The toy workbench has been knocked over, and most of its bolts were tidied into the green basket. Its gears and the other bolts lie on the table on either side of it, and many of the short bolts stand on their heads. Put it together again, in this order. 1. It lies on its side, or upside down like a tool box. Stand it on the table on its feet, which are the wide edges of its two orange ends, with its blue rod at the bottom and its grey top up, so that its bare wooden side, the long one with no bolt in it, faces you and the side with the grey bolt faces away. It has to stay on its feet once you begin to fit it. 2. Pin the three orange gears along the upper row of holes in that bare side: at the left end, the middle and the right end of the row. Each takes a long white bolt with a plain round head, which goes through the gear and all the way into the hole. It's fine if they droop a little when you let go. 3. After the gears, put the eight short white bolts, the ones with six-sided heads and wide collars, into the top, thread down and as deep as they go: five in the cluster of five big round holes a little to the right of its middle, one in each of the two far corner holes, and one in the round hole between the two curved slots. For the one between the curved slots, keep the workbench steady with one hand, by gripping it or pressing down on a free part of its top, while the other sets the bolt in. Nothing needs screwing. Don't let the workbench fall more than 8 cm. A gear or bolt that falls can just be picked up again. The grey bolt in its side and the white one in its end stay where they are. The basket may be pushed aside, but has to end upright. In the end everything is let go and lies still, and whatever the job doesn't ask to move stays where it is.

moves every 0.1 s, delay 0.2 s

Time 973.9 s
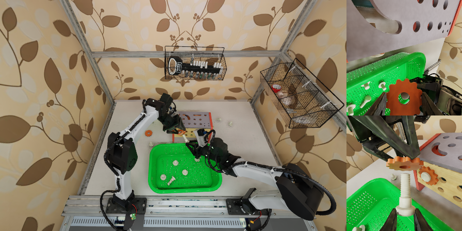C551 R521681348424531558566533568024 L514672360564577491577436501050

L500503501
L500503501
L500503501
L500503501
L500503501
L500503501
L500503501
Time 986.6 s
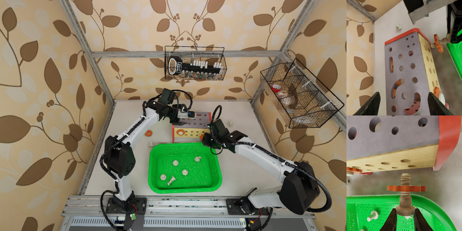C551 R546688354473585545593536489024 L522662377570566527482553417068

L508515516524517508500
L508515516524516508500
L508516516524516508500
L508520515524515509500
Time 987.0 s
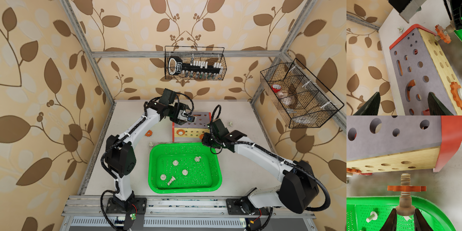C551 R546688354473585545593535489024 L524661380571563530466569436068

L509523515523514509500
L507534512516510507500
L505539510509507505500
L503538509504503503500
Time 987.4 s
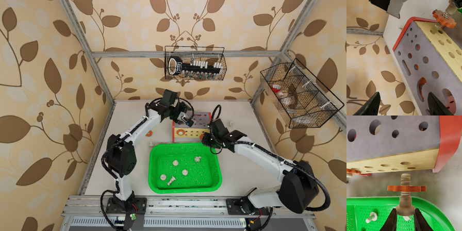C551 R547688354474585546593535489024 L525663383572561534454578458068

L502534507501502503500
L500530505499501503500
L499528504498500504500
L498529503497500504500
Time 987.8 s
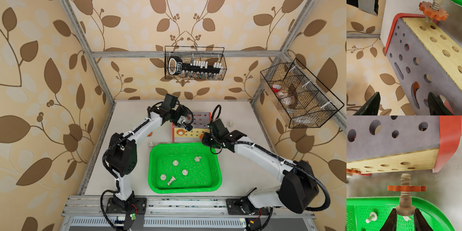C551 R547688354474585546593535489024 L526670383571562534450578463068

L498530502496499504500
L498531501495499504500
L498531501495499505500
L497531501495499505500
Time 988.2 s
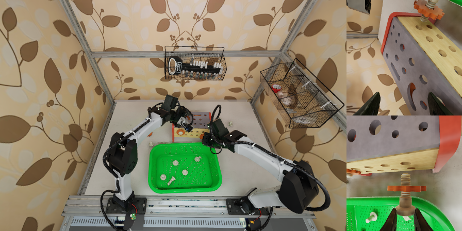C551 R547688354474585546593535489024 L525672383570563533449577462068

L498529500495500504500
L498528499495500504500
L498528499495500504500
L498528499495500504500
L498528499495500504500
L498528499495500504500
L498527499495500504500
L497527499494500504500
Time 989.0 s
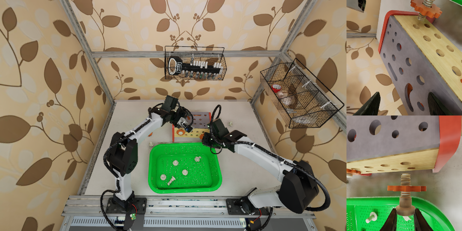C551 R547688354474585546593535489024 L525673383570563533448577462068

L496527497494499505500
L496527496493499505500
L495527496493499505500
L495527495493499505500
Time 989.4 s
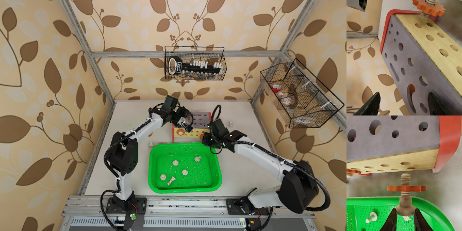C551 R547688354474585546593535489024 L526673384571562534449578464068

L495527495493499505500
L494527495492499505500
L494527494492499506500
L494527494492499506500
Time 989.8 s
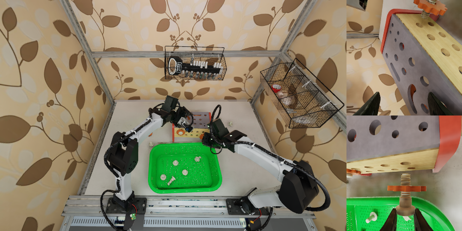C551 R547688354474585546593535489024 L526673384571561534449579465068

R501500503 L494527494492499506500
R501500506 L494527494492499506500
R501500508 L494527494492499506500
R501500508 L494527494492499506500
R500500507 L494527494492499506500
R499501507 L494527494492499506500
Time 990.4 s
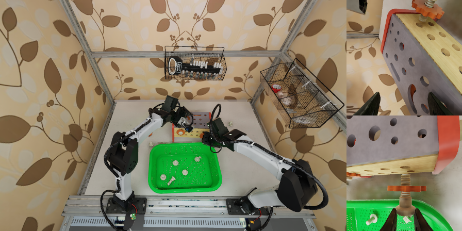C551 R547688356474585546593535488024 L526673384571561534449579465068

R499501507 L494527494492499506500
R499501505 L494527494492499506500
R499499503 L494527494492499506500
R499498503 L494527494492499506500
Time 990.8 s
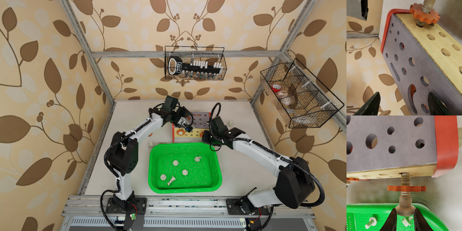C551 R547689358475585545593534487024 L526673384571561534449579465068

R499498503 L494527494492499506500
R499498503 L494527494492499506500
R499498503 L494527494492499506500
R499498502 L494527494492499506500
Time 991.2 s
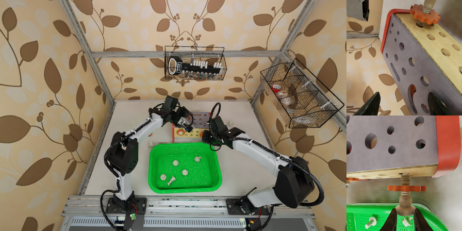C551 R547689358474586545593534488024 L526673384571561534449579465068

L494527494492499506500
L494527494492499506500
L494527494492499506500
L494527494492499506500
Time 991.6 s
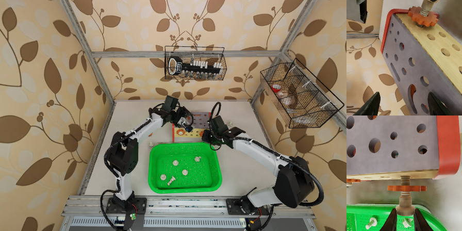C551 R547688359474585546593535489024 L526673384571561534449579465068

L494527494492499506500
R500502502 L494527494492499506500
R500503504 L494527494492499506500
R501503507 L494527494492499506500
R501502509 L494527494492499506500
R500500510501500500490 L494527494492499506500
R500501510 L494527494492499506500
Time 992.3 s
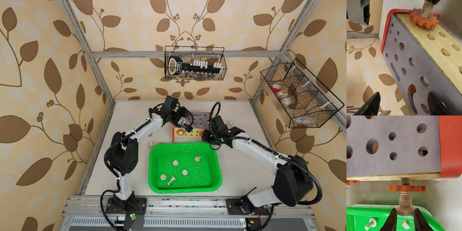C551 R547689360474585545593535489024 L526673384571561534449579465068

R499501510 L494527494492499506500
R500500509 L494527494492499506500
R500500509 L494527494492499506500
R500500509501500500490 L494527494492499506500
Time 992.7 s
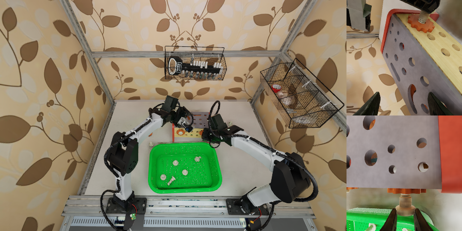C551 R547690363474585546593535489024 L526673384571561534449579465068

R500501510 L494527494492499506500
R500501510 L494527494492499506500
R500500511 L494527494492499506500
R500500509 L494527494492499506500
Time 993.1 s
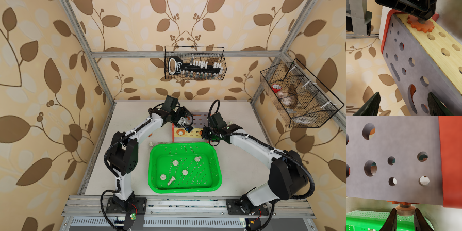C551 R547690365474585546593535489024 L526673384571561534449579465068

R499499506 L494527494492499506500
R499499503 L494527494492499506500
R500499504 L494527494491499506500
R500499504 L494527494492499506500
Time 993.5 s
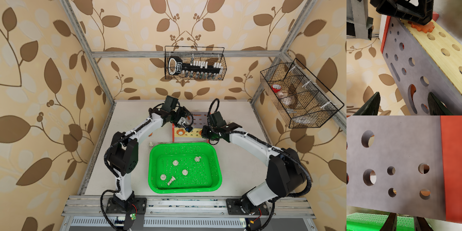C551 R547691367474585546593535489024 L526673384571561535449579465068

R500499504 L494527494492499506500
R500499503 L494527494491499506500
R501499503 L494527494491499506500
R501499502 L494527494491499506500
R501498502 L493527494491499506500
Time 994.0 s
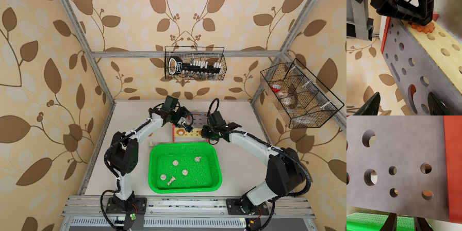C551 R547691367473585546593535489024 L526673385571561535449579465068

R501498502 L494527494491499506500
R501498502 L494527493491499506500
R501499502 L494527493491499506500
R500499502 L493527493491499506500
L493527493491499506500
L494527493491499506500
L494527493491499506500
R500500500501500500517 L494527493491499506505
R500500499500500500517 L493527493491498506505
R500500499500500500515 L497514497495499503500
R500501498 L500500500498500500500
R497498483499496499500 L499488499
R494495469499492498500 L499475499498499500500
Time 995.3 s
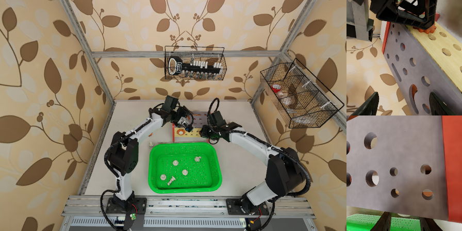C551 R547690368473584546593535489040 L527673385572560535450579466071

R493495465499491498500 L499471498
R492495463498484495500 L490466492496496499500
R493499466496479492500 L481460487494493498500
R494503467494475490500 L475459482492491498500
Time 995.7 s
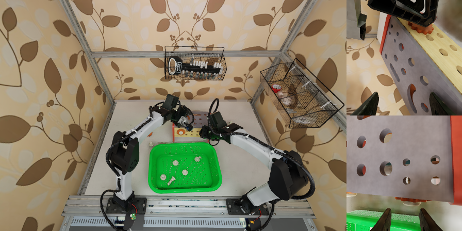C551 R545687366471583549593535495040 L526673384570564532447576462072

R491500467494472490500 L470457477491489498500
R488498467495470490500 L466459479491488498500
R486501465494469490500 L465463482491488497500
R486508463493468490500 L463475488491488497500
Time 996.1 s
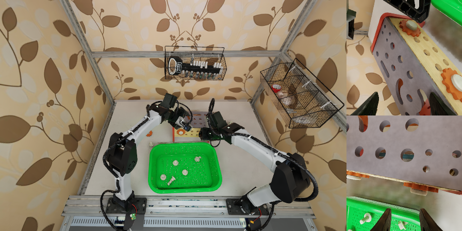C551 R544684362470584545595527514040 L520672380565571528447568449072

R486513462493468490500 L462486492490488497500
R486518461492468490500 L463494496489488497500
R485520460492468491500 L464496498490489496500
R484519461493468492500 L466496500491490495500
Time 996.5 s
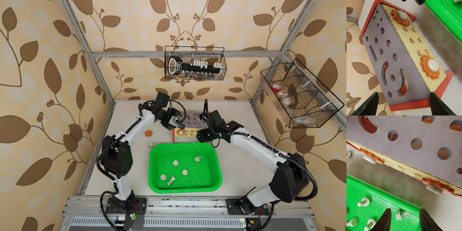C551 R539683358466586538590519540040 L508674378559577526453559434072

R485518461494468493500 L468499501490490494500
R485517461494468494500 L470500501490491493500
R485518461494468494500 L472504502489491493500
R485519460494468494500 L472509502488491493500
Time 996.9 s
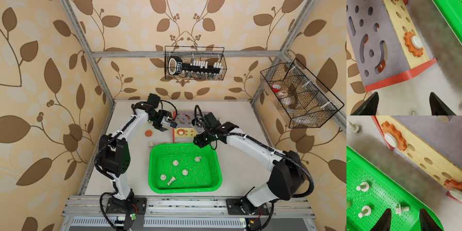C551 R534686352463588528577512563040 L495680379554581524461549422072

R485518460494468494500 L472511503487490492500
R486517460494468495500 L472510503487490492500
R487516460493468495500 L473509503488490491500
R487516459493468496500 L474508503489490491500
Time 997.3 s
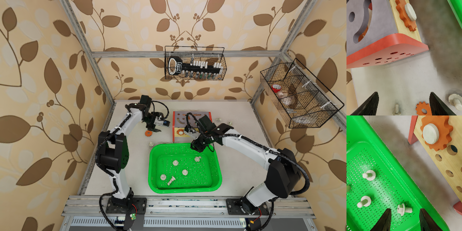C551 R529689347461590520557507582040 L483688381553583519471538412072

R487516458493468496500 L474507503489490491500
R488517457493467497500 L474507503489490490500
R488516457493468497500 L474508504489490490500
R489516458493468497500 L475506506490489490500
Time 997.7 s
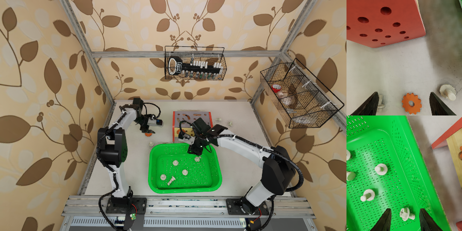C551 R523692342459591511532503595040 L472696382553584513483526405072

R489515457493468497500 L475504508491489490500
R490515457493468498500 L475500511492489489500
R491515456493468498500 L475499512493488489500
R492515456492468498500 L475500511492488489500
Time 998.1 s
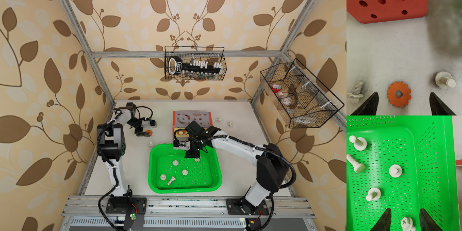C551 R518696337459591501503500600040 L461706383555583508495512401072

R492514457492469499500 L476500510492488489500
R498512462491476498500 L486493509495491490500
R499511461491476498500 L496485507499495492500
R497511459491475498500 L504478505502498493500
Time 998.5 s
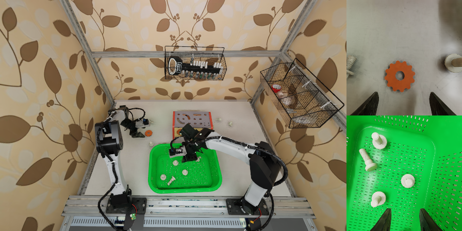C551 R512699331459591493476497597040 L451714385558581506508501400072

R495512457491473499500 L506475507503499494500
R497513456490474499500 L506476507503499494500
R501512460490478498500 L507476507503499494500
R505508465490484497500 L506481505503499495500
